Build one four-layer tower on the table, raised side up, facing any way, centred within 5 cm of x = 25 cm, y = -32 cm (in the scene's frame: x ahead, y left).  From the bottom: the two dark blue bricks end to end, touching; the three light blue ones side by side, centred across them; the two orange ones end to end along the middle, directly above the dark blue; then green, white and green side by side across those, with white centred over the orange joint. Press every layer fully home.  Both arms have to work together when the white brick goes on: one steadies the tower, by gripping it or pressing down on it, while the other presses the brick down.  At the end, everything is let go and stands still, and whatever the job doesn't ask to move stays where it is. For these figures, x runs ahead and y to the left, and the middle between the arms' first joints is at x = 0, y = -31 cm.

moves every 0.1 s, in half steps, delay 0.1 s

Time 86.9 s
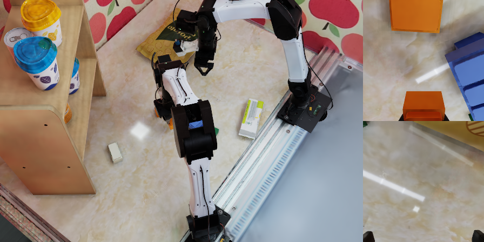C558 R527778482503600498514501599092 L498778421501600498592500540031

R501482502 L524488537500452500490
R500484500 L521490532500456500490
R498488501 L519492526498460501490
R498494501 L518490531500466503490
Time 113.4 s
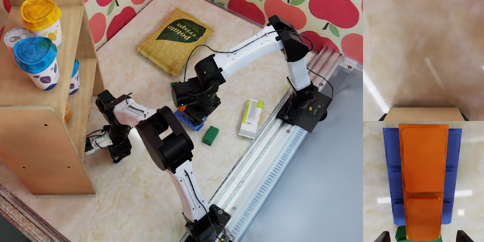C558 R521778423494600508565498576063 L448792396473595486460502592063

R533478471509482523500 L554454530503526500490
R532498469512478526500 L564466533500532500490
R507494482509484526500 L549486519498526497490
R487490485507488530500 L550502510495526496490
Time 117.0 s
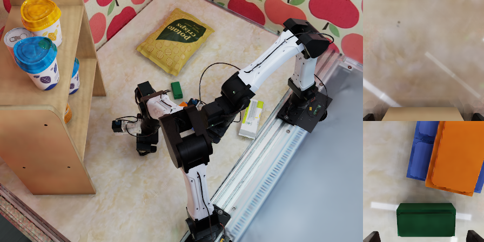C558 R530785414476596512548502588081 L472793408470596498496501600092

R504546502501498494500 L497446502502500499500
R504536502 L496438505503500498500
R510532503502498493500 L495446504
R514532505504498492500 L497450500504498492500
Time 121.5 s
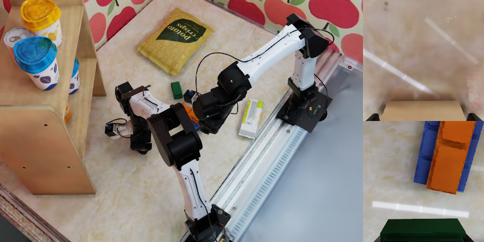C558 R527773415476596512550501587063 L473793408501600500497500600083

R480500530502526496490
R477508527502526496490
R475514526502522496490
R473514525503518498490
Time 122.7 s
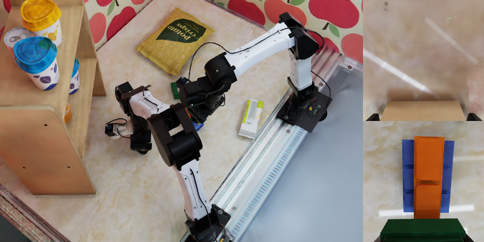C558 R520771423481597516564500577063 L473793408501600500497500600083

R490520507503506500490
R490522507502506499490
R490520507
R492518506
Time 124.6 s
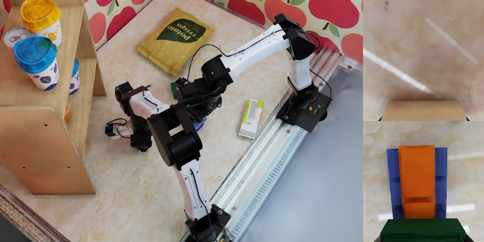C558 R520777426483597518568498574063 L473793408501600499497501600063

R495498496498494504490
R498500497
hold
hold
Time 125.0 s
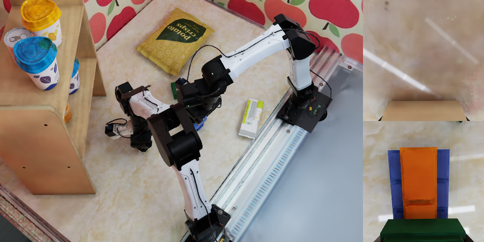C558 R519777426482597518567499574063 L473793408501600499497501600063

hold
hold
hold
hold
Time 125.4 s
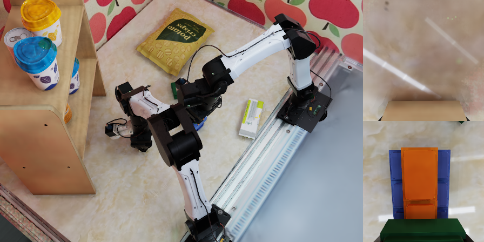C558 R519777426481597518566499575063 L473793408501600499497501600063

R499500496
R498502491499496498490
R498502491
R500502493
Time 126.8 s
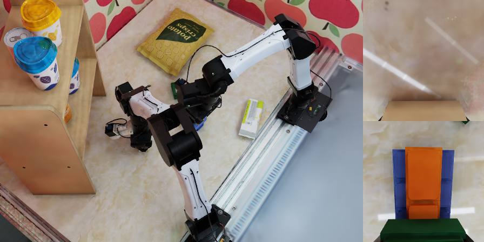C558 R519777426481597517565499576063 L473793408501600499497501600063

hold
R506512501500500497490
R511522502501500494490
R520536503502500489490
R529550506503500483490
R542564509505500476490
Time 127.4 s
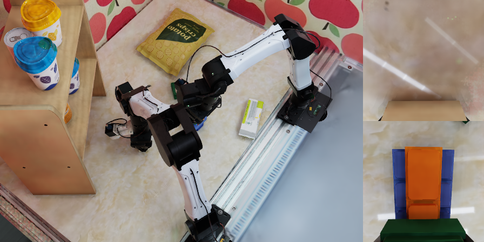C558 R519777426481597517565499576063 L473793408501600499497501600063

R551578512506500471490
R547568510505500474490
R544566510504500475490
R525534507503500488490
R502504503501500502490
R502506503
R505508504
R507508502
R507508502
R507508502
R507508502
R507508502
R507508502
R507508502
R507508502
R507508502
R507508502
R507508502
R504502502500500500531
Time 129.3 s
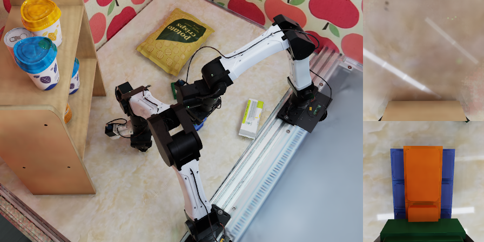C558 R519778426482597517565499576063 L473793408501600499497501600063

R500498500500500500531
R501492502502500499521
R502482503
R501468504
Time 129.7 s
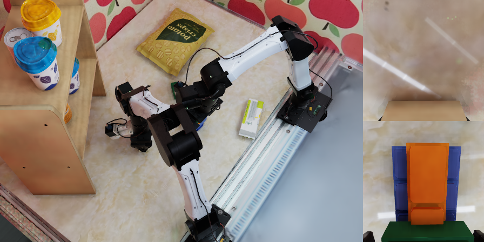C558 R518780425483597516565499576092 L473793408501600499497501600063

R502458506
R505444506504500505500
R508432507506500505500
R512436503510500510500
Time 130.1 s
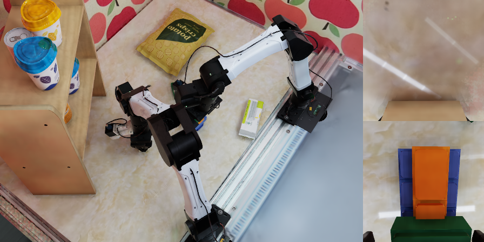C558 R518777424483597516565499576092 L473793408501600499497501600063

R517442500515500517500
R523460498522500526500
R524472502526502533500
R518482507532506541500 L501490502
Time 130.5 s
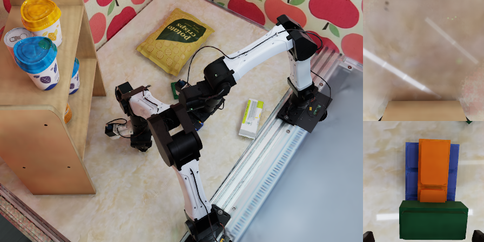C558 R520774422478596520562498578092 L473793408501600499497501600063

R503484508534508550500 L504482502
R496482508536508556500 L518462511500508500490
R492476509535508561500 L529444523501514502490
R485470511535508564500 L548436539502526503490
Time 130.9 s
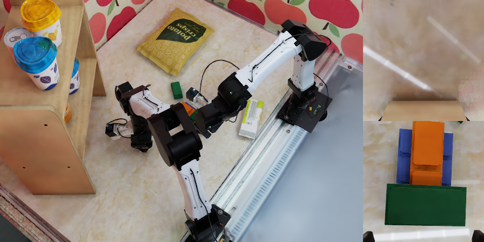C558 R525778420465587534561493579092 L475791407503600498498502600063

R484466512533508565500 L563434545504536502490
R482460513525510554500 L549448529504528502490
R484460512524508552500 L547448527504530502490
R487464512525508551500 L553446531504534502490
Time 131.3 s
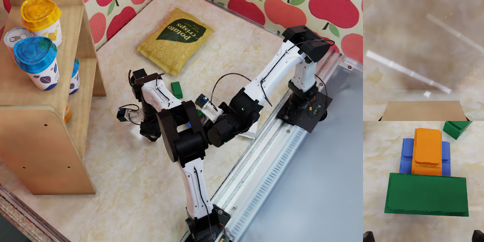C558 R525780419449573545562494579092 L484786414502600497515503599063

R494474512524506542500 L543446531505530504490
R495478511525506544500 L553446538507536502490
R495478511526506545500 L556448536504538502490
R497478512524506539500 L544456530504532502490
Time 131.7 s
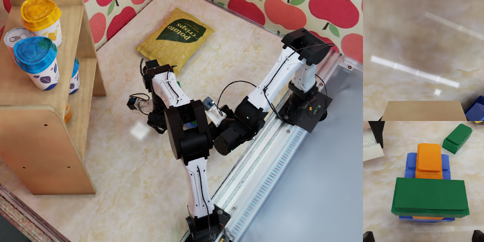C558 R525780419439559552562496578092 L491780418502600498531502595063

R498476511523506538500 L552458534503534500490
R497472510520506537500 L558464532498538501490
R500472510516504533500 L547472527498532501490
R503474510516504528500 L553474528498534501490
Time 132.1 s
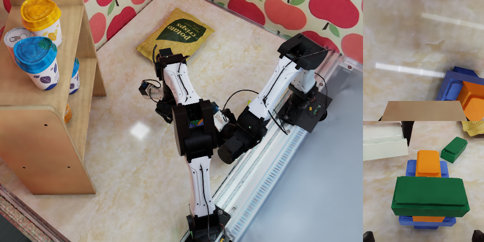C558 R524781419433547557563497577092 L500773424501600500547500588063

R501472512513504525500 L549476523496532501490
R500472510511504522500 L535480521497526500490
R495488516509502516500 L537486523498522501490
R491500522508502514500 L535494517497518500490
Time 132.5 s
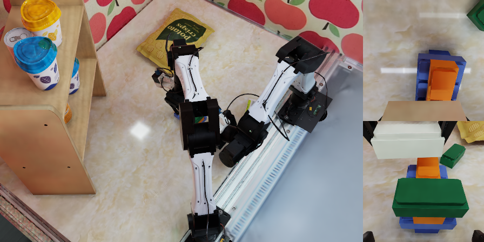C558 R524781419430541559564498577092 L507769429501600500560500580063

R491502522507502512500 L528498514497512500490
R487500522508502511500 L519504513500508500490
R482496523507504512500 L510506507
R485496523508504511500 L506508508
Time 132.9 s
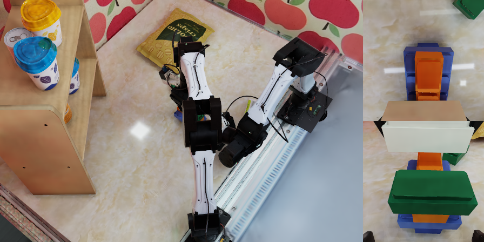C558 R523785420429540558563499578092 L511769430501600498565501576063

R487496522507504510500 L506510508
R493490520507504510500 L506510508
R493488520507504510500 L506510508
R494490522507504510500 L505510506
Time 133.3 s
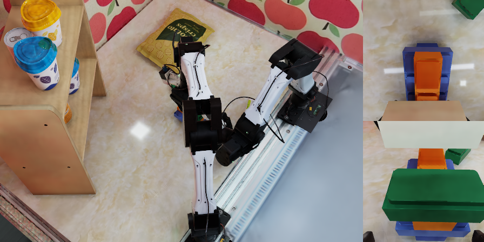C558 R521787421429539558563500578092 L511769431501600499565500576063

R495494524508504507500 L505510506
R495494524508504507500 L504508505
R497490520508504507500 L502506503
R497486517506504508500
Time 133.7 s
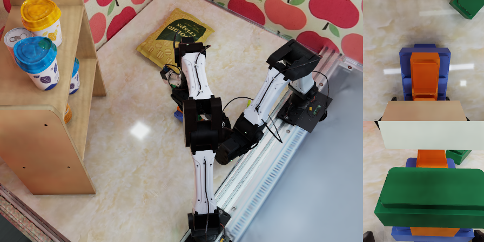C558 R520789422429539558563499578092 L512770431501600499565500576063

R500484517506504508500
R502484516508504507500
R503484518508504507500
R503482518508506507500
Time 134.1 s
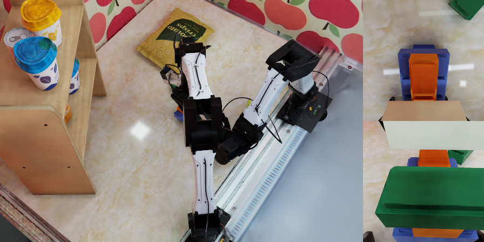C558 R520789422428538558562499578092 L512771431501600499565500576063

R502482516506506505500
R501484512504504505500
R500486507
R501490502
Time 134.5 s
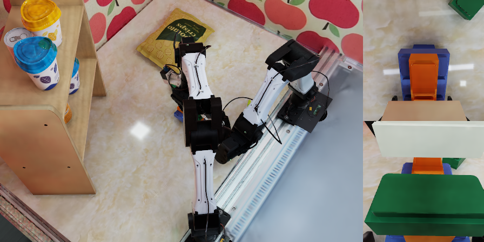C558 R520788424428536560564498577092 L512771431501600499565500576063

R500490500
R499490498
R499492498
R499496498
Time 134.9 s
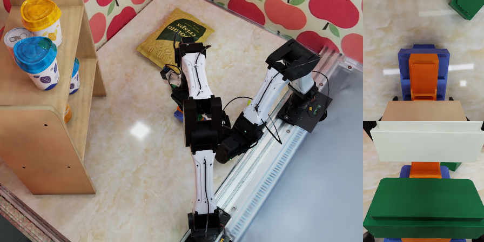C558 R520787424428535561564499577092 L512771431501600499565500576063

hold
hold
hold
R501502502500502500487
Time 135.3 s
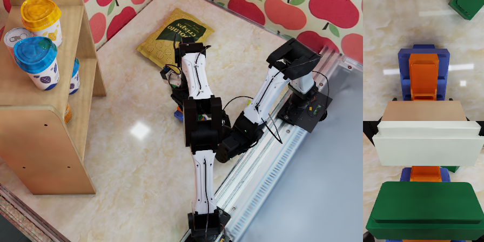C558 R520787424428535560564499577092 L512771431501600499565500576063

R504502502500502500487
R503502500500502500479
R500502500500502500485
R499500498500502500492
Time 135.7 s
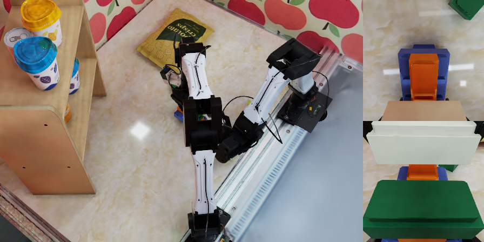C558 R520787425429535561565498576070 L512771431501600499565500576063

hold
R496500495
R496500495
R498502497501500502490
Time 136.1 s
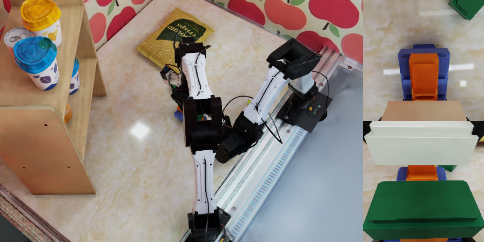C558 R520787425429535561565499576066 L512771431501600499565500576063

R499504498501500502490
R500504500500500500493
R499504498500500500493
R499504498500500500493
hold
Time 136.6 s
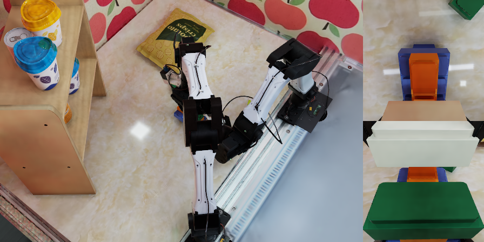C558 R520786424429535562565499576063 L512771431501600499565500576063

hold
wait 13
L500504500
L502510499
L502518499
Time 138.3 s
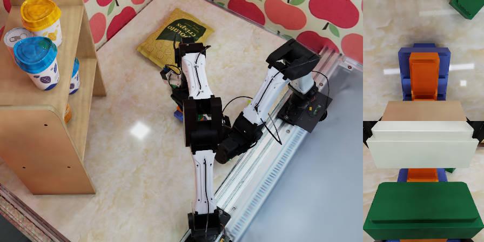C558 R520786424429534562566499575063 L512771431501600499565501576063

L501520504
L500516510
L499508513506502501490
L501506512
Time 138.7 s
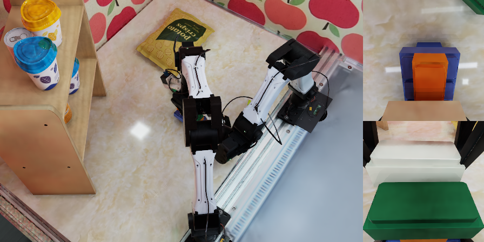C558 R520786424429534562566499575063 L512775430501600496565502576063

L501508512
L502510509
L503508508
L505504506
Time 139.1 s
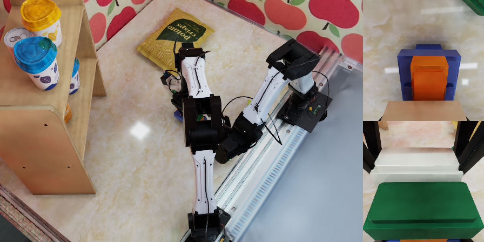C558 R520786424429534562566499575063 L512776430501600497565502576063

L506502505
L506498505
L508498504
L508498504
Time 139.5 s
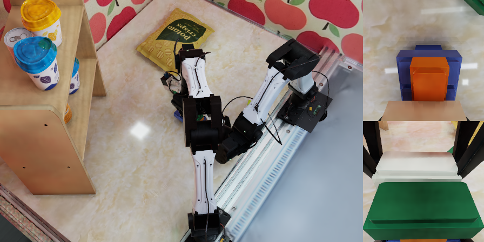C558 R520786425429534562566499575063 L512777430501600497566502576063

L507498502
L507498502
L508498504
L507498502
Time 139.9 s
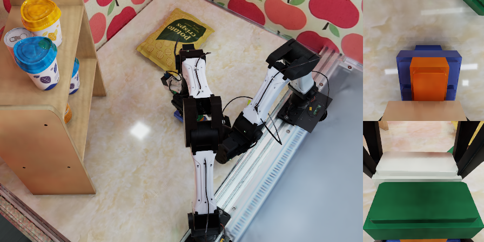C558 R520786425429534562566499575063 L512777430500600497566502575063

L505498504
L505498504
L505498504
L504498502
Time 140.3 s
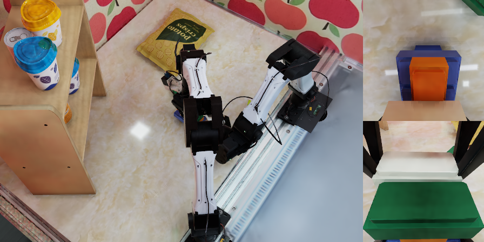C558 R520786425429534562566499575063 L512777430499600498566502575063

L504498502
L504498502
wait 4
L502502499500496500490
L503502500
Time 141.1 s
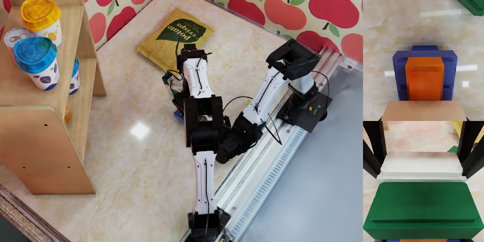C558 R520786425429534562566499575063 L513777430499600499566501575063

hold
hold
hold
hold
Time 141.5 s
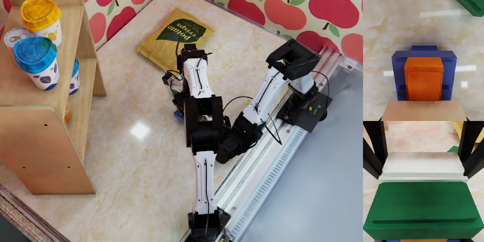C558 R520786425429534562566499575063 L513777431500600499565501576063

L502512496496498498490
L501520492494498499490
L502534486489498498490
L503548480484500499490
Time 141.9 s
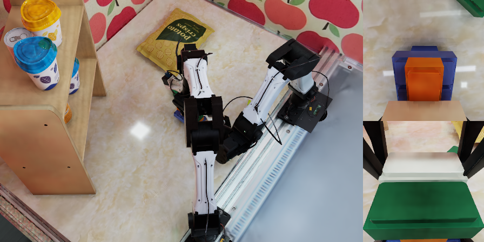C558 R520786425429534562566499575063 L513777431499600499565501576063

L504564472478500497490
L504580465473500497490
L505570466473500497490
L504566468475500496490
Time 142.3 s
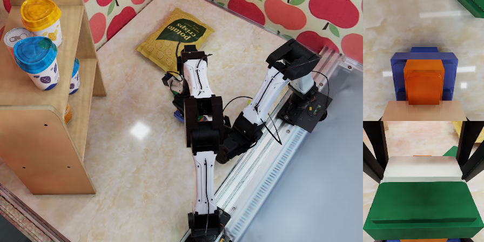C558 R520786425429534562566499575063 L513778431499600500565501576063

L504536482486500498490
L502504496497500500490
L502506496
L502506496
L502508496
L502506496
L502508496
L502508496
L502506496
L502506496
L502506496
L502506496
L502506496
L502506496
L502506496
R500500500500500500530 L500502497497500500531
R500502500500500500530 L502496499500500500531
R500490503502500503519 L498490501503502500522
R498472504504502509500 L488474507508500504500
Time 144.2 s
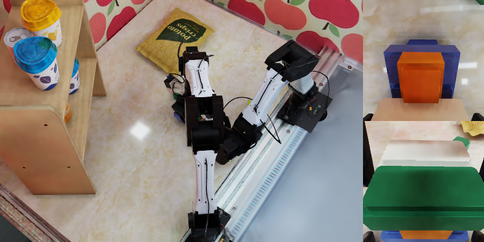C558 R521790424430539560565498576091 L515780429502600496565502576092

R498468504504502509500 L480464510509500506500
R496468505504502509500 L480456510509500506500
R495466504504502509500 L478434514511500505500
R495466504504502509500 L476416515512500506500
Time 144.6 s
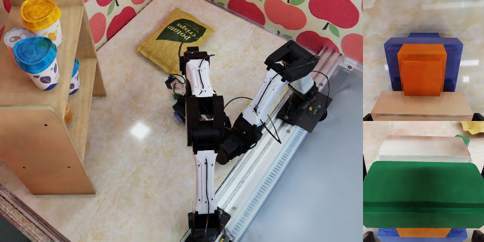C558 R521790424430539560565498576092 L516779428502600494565503576092

R495466504504502509500 L465410503512500506500
R495466504503504510500 L457418485509500506500
R495470504503504510500 L438434459506500505500
R497478502503502508500 L420434449509500506500
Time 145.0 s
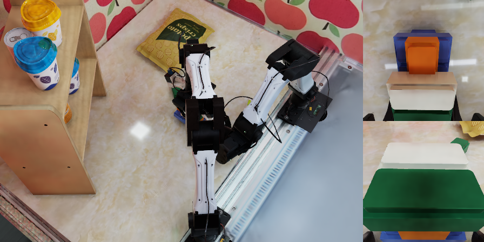C558 R521788424430538560565498576092 L515771428503600494565503576092

R497488502504502505500 L424436454515502507500
R498492501 L426446453515504507500
R497496500 L424460451515508507500
L424470451515508507500
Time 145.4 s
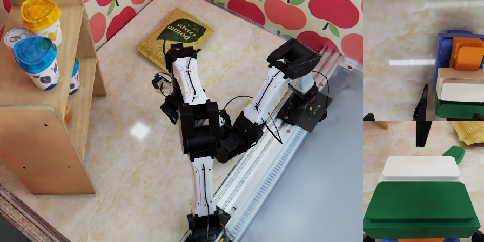C558 R521786425429535562565498576092 L506767419504600492563504577092

L416474453519508509500
R498500497 L412472455520508510500
L416474460520508510500
R500494500 L413476460520510510500
